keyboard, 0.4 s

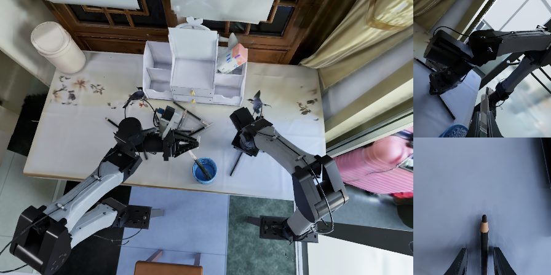R 153 871 233, 2 100 7, 88 1 -47, 30. L -34 643 185, 100 7 1, 5 -68 -74, 10. Camera 885, 0 95 30, 100 0 0

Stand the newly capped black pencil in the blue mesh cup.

R> d1 s1 x18 L> x5
